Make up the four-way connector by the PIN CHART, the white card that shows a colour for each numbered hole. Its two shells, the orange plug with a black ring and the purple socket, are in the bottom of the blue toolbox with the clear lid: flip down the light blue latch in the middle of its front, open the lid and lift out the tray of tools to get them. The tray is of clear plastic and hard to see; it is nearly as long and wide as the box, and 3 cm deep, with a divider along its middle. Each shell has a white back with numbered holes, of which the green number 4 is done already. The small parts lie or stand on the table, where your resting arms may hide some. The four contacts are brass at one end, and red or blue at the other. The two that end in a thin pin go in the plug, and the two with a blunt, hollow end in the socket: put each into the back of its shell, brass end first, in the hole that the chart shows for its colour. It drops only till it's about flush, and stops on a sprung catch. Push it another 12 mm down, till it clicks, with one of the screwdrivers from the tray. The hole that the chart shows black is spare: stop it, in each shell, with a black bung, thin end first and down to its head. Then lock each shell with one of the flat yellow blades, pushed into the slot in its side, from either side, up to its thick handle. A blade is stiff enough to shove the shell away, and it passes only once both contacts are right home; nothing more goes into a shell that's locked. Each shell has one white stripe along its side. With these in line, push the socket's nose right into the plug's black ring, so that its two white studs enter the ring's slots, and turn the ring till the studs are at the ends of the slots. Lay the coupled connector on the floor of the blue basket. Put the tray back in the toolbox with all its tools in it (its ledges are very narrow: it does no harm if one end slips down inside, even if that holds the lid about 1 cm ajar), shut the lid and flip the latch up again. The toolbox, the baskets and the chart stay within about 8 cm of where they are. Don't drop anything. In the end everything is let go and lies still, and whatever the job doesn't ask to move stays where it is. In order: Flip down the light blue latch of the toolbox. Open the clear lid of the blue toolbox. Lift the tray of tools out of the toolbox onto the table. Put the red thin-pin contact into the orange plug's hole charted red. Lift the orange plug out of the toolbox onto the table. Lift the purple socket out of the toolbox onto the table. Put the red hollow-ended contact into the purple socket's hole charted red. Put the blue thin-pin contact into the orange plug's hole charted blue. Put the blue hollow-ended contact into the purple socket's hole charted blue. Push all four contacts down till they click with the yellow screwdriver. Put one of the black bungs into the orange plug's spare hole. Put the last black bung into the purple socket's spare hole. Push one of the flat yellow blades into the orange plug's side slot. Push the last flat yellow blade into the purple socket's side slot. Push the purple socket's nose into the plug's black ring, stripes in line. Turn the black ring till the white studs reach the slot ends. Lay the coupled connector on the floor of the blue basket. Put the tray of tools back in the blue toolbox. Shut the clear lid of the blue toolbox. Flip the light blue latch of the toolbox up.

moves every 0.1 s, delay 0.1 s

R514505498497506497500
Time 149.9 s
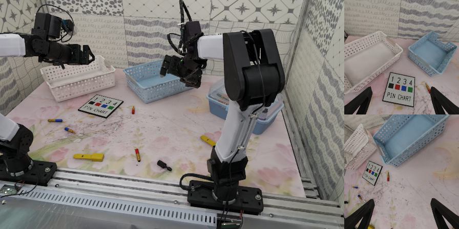C536 R502613460465572560591541504094 L418602480526553580596487477094

R529510496494512494500
R541514494492517492500
R549515493491520490500
R535510493494515493500
R535511491494515492466
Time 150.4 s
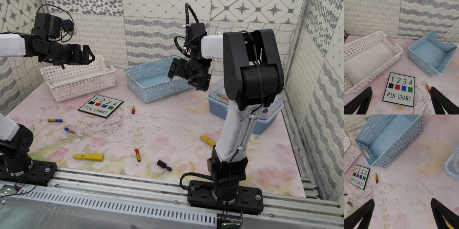C536 R512617459479579558593534488094 L418602480526553580596487477094

R538511490493516492466
R547513488492520490482
R551514487491521489500
R536510489493515492500
R536512488493515492500
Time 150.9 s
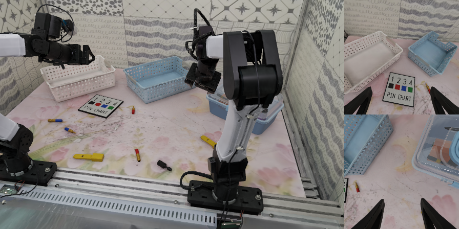C536 R528621456500585553591522464060 L418602480526553580596487477094

R538514487492517491500
R532512489493514493500
R533513488493514492500
R531512488493513492500
R532513488493514492500
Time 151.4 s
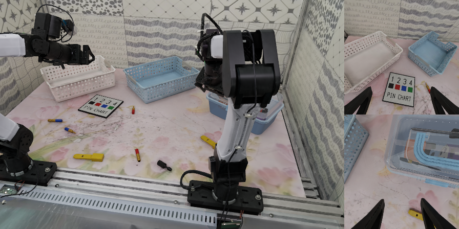C536 R538624454513587547586513451060 L418602480526553580596487477094

R524511490494511494500
R521509490495509495500
R520507491495508495500
R520508491495508495500
R518508492495507495500
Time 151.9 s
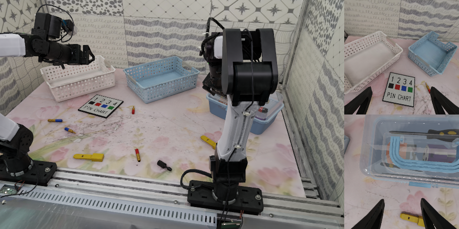C536 R546626452523588541580506441060 L418602480526553580596487477094

R516506493496506496500
R515505493496506496500
R515505493496506496500
R514505493496506496500
R512504494497505497500
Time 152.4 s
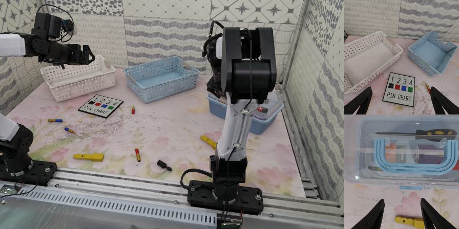C536 R550628450528589536577502436060 L418602480526553580596487477094

R509502495498504497500
R507501496498503498500
R505501496498502498500
R505502496498502498500
R505502497498502498500
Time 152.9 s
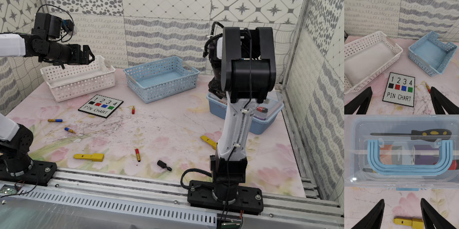C536 R551628450530589535576500435060 L418602480526553580596487477094

R504501497
R503501498
R502499499
hold
hold
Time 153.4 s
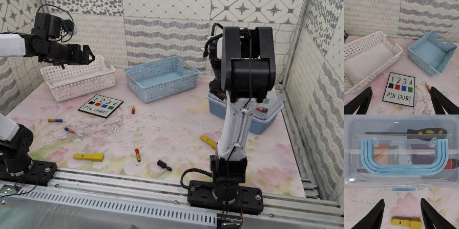C536 R552629449532589533574498433060 L418602480526553580596487477094

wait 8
R501508501
R502517500
R504522501501501500500
R504525500
R503521502
R503518504
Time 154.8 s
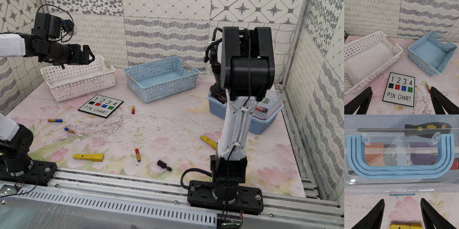C536 R554634449533589532573498432060 L418602480526553580596487477094

R502513503
R501510501
R500507499
R499507498
R499507497
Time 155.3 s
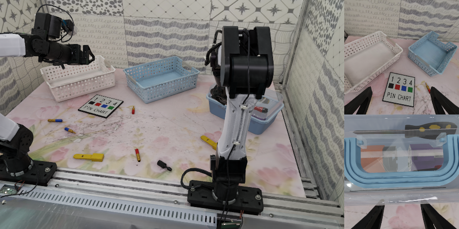C536 R555636451533588534573499431060 L418602480526553580596487477094

R499506497498498501472
R499504499499499501472
R498502500500499501485
R498502499499499501487
R499502499499499501487
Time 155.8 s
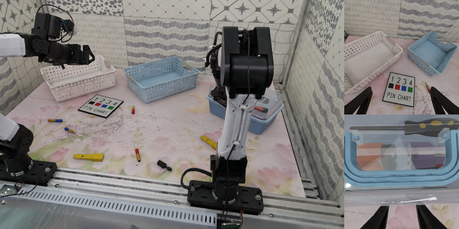C536 R555637450533588533573498432046 L418602480526553580596487477094

R499502499500499501487
R498502499505499495490
R497503498510499490490
R497503498515500486490
R498503497516501485490
R498503498516501484490
R498503498516501484490
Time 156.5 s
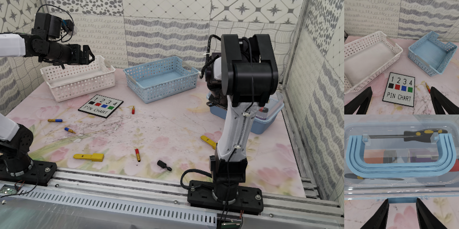C536 R555637450545576547574499432046 L418602480526553580596487477094

R499503498516501484490
R499503497516501483490
R499503497516501483490
R499504497516501483490
R499504498515501483490
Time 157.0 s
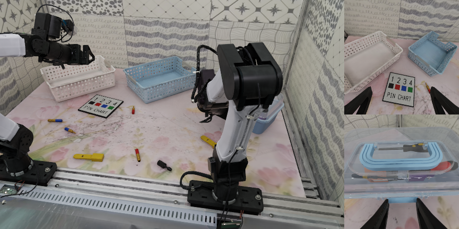C536 R554638449559551563573500432046 L418602480526553580596487477094

R499503498515500483490
R499503498515500483490
R499502497515500483490
R499501498510499488490
R499501497504499493490
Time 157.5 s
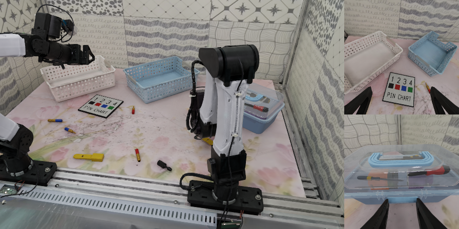C536 R554638450568521570572501431046 L418602480526553580596487477094

R498501497499498497490
R498502498497499498490
R498503499497499498490
R498503499497499498490
R499503499497499498490
R499503499497500498490
R499503499497500498490
R499502499497500498490
R499502499497500498490
R499502499497500498490
R499503499497500498490
R499502499498500498490
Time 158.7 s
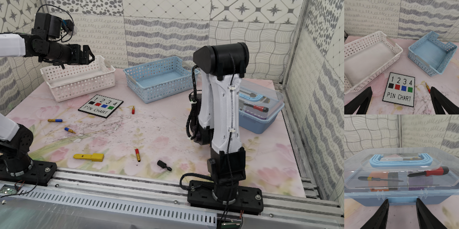C536 R554638449568517572573501431046 L418602480526553580596487477094

R500502499
R500502500
R500502500
R500502500497499499490
R500502500
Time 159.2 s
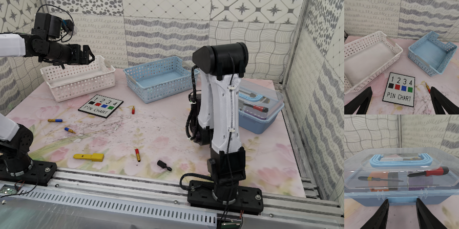C536 R554638449568517572572501431046 L418602480526553580596487477094

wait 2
R500501500498499499515
R500501500498499499515
R500500500501500501512
R500490504511501507500
R500487505514502508500
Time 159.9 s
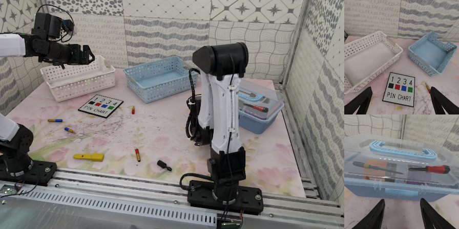C536 R554642448568522570574484434059 L418602480526553580596487477094

R500487505515502508500
R496486500514502508500
R491487494512502507500
R487482493508502505500
R486475493507503503500
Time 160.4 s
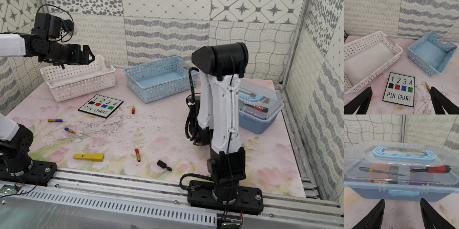C536 R550639447565519573575494435059 L418602480526553580596487477094

R490465501504504502500
R493462507501505502500
R502461517496506503468
R508465522491506503468
R520481524485505505483
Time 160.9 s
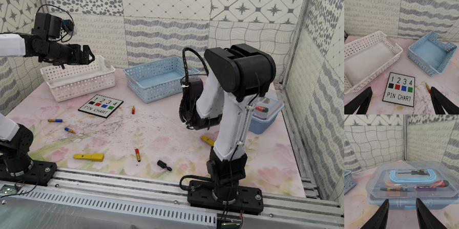C536 R547620453566517573574504432029 L418602480526553580596487477094

R527495525481504507500
R520506516483502506500
R519510513484500509500
R522512513483499511500
R530509511483500514500
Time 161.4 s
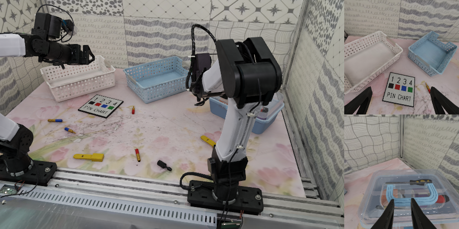C536 R555617460568532566570497429028 L418602480526553580596487477094

R532506507484499515500
R528509495484497517500
R525511488484496517500
R518509486486495516500
R511503487490495513500
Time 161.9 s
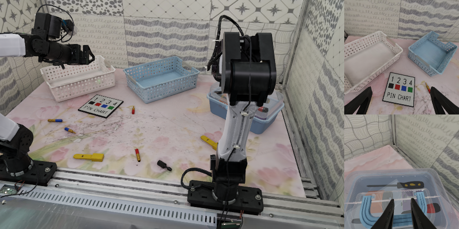C536 R570620460562556555569495428028 L418602480526553580596487477094

R506499489494495511500
R505497490496496508500
R505495492498497506500
R505492495499497505500
R505490497500498504500
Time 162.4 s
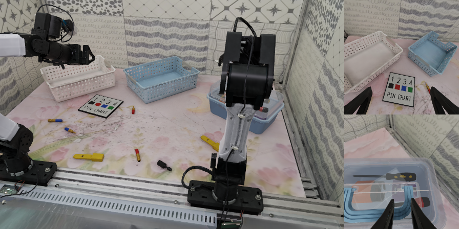C536 R574624454552570550572495431028 L418602480526553580596487477094

R506489497501499503500
R506489498501499503500
R506488498502499503500
R505487500
R503486503503500500500
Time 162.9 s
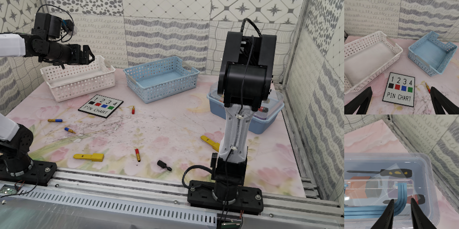C536 R576625451547574547573496432028 L418602480526553580596487477094

R502486504504500499500
R503486505504500499500
R503486505504500499500
R503486505504500499500
R503487504504501499500
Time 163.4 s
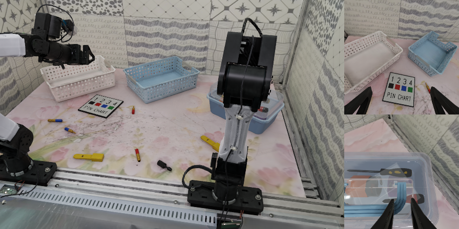C536 R576624452547574548574497433028 L418602480526553580596487477094

R502491502
R502496501
hold
hold
hold
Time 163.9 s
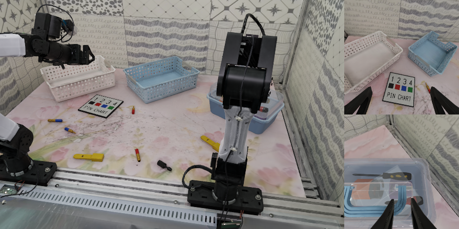C536 R576622452547573550574498433028 L418602480526553580596487477094

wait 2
R501507502
R502514503
R502517503
R502521501
R500524499
R500524498
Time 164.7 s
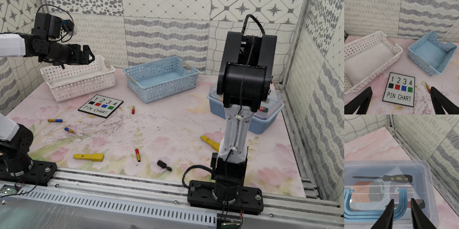C536 R577623454548571551574499432028 L418602480526553580596487477094

R500520498
R499516498
R499513498
R499513497
R499514497497500501500
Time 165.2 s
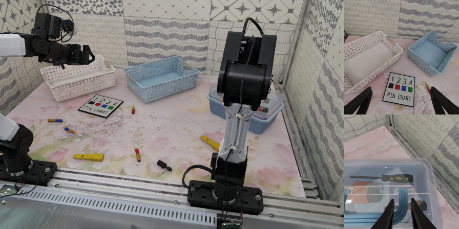C536 R577625454548571551574499432028 L418602480526553580596487477094

R499514497497500501472
R499513497497500501472
R499509497498500501490
R499509495497500501500
R499509495496500501500
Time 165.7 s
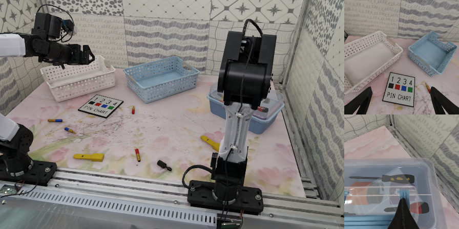C536 R577626455548570552574500432000 L418602480526553580596487477094

R499509494496500501500
R501502496491500506500
R502496499486500511500
R504490501481499515500
R502484502481499517500
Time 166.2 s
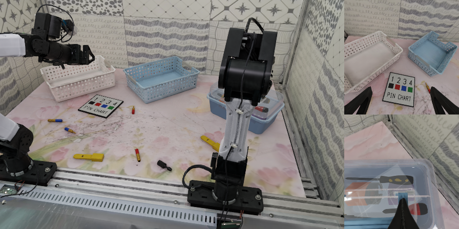C536 R579626455545577546573498432000 L418602480526553580596487477094

R501479503482498518500
R500476504483498518500
R501477505483498519500
R500479503483498519500
R500480503482497519500
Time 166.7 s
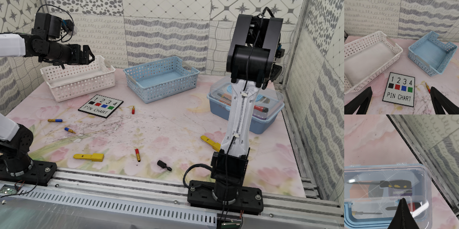C536 R584620460528593526572498431000 L418602480526553580596487477094

R499480501482497519500
R495484497487497514500
R490489490491497510500
R486491486495497506500
R490488493499498503500
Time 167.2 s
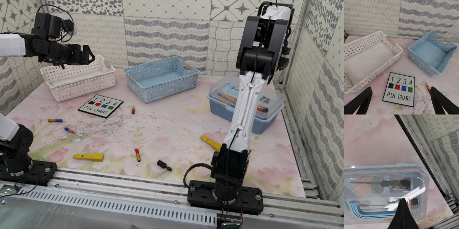C536 R586618462512599508572497431000 L418602480526553580596487477094

R495487501502498501500
R497486503503498500500
R498487504504498499500
R498492503503499499500
R498495502
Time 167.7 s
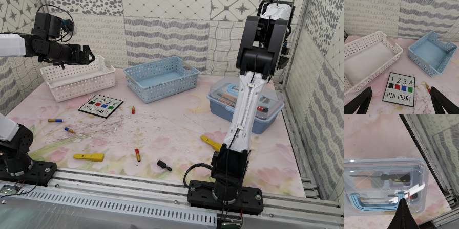C536 R585616461509599507573498432000 L418602480526553580596487477094

R499495501
R500495501
R500495501
R500495501
R500495501
R500497501
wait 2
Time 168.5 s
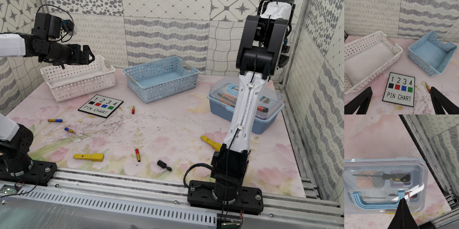C536 R585615461510599508573498432000 L418602480526553580596487477094

hold
hold
R500501500499500500528
R500501500499500500528
R500501500499500500519
hold
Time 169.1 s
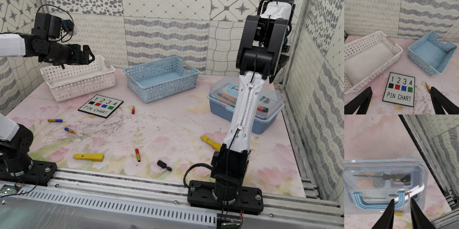C536 R585615461510599509573499432027 L418602480526553580596487477094

hold
hold
R499495498500500500500
R498489497501500499500
R497491497506500494500
R496493496510500490500
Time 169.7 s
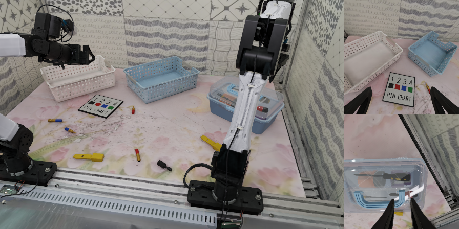C536 R584614461510599509574499432027 L418602480526553580596487477094

R495499494514500485500
R498501498519501482500
R501507502521501480500
R503510505522502480500
R507505510519502484500
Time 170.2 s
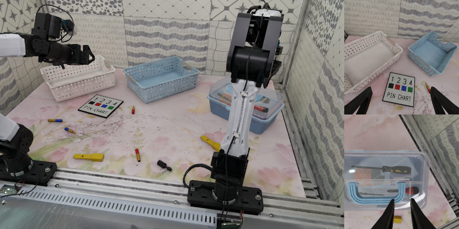C536 R578617454523595522575497434027 L418602480526553580596487477094

R509502510519503485500
R509500510518503485500
R506503504517503486500
R506498506514503489500
R508496507513503490500
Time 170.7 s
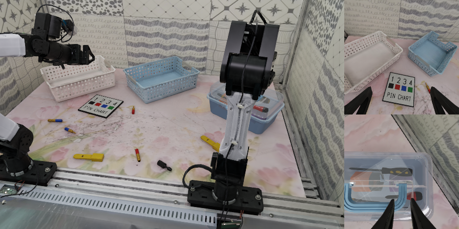C536 R576622453536585538575497434027 L418602480526553580596487477094

R507496506512503490500
R504500502511502491500
R503501500511502491500
R504499501511503491500
R505497502509503492500
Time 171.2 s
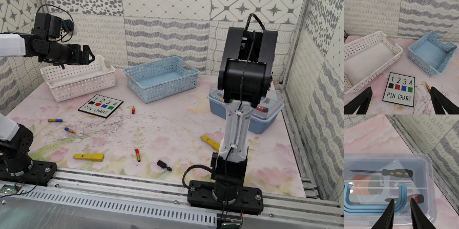C536 R576624452542578545575498434027 L418602480526553580596487477094

R506495504507503494500
R507494504506503495500
R506496503505502496500
R505497501504502497500
R505498500503502498500
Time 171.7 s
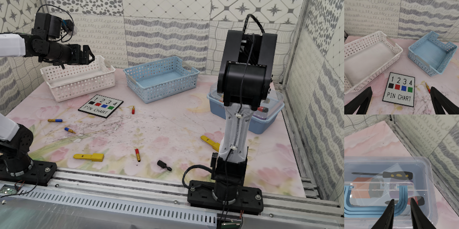C536 R576623453545575548575498433027 L418602480526553580596487477094

R504498501503502498500
R503498501
R502500500
hold
hold
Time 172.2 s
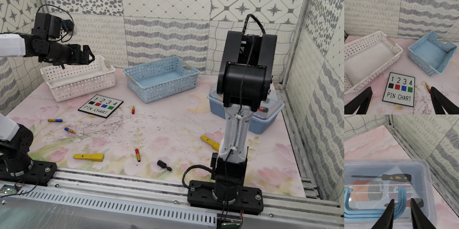C536 R577622453548573550573498432027 L418602480526553580596487477094

hold
R500507499
R499514499
R499516500
R500514501
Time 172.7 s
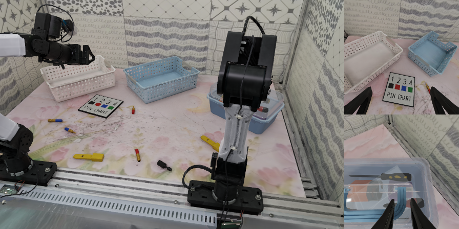C536 R577624452548573550573498432027 L418602480526553580596487477094

R500512503
R500513503
R500512503
R500510503
R500509502
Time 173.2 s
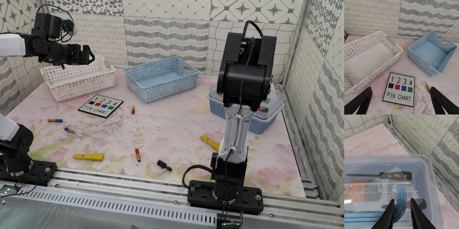C536 R577627453548571551573499432027 L418602480526553580596487477094

R499509501497499501500
R499509500497499501500
R499508500497499501473
R499507499497499501472
R498507497496499501485
